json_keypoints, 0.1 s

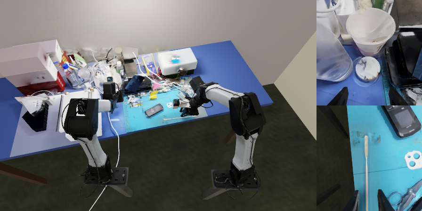R 333 -70 52, -6 52 -85, 99 13 1, 28. L 463 327 52, 76 12 -64, 16 -99 0, 57. Camera -173 27 910, 54 4 -84, 3 -100 -2
{"right": {"points": [340.8, -133.3, 154.4, 309.4, -73.6, 52.3, 356.9, -67.3, 52.7]}, "left": {"points": [371.9, 313.0, 128.7, 469.2, 289.1, 52.3, 457.2, 365.7, 52.2]}}

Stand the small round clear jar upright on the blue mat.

{"right": {"points": [339.8, -133.3, 152.0, 308.5, -73.7, 49.9, 355.5, -67.5, 50.1]}, "left": {"points": [373.1, 312.9, 127.7, 470.5, 289.1, 51.4, 458.7, 364.6, 51.1]}}
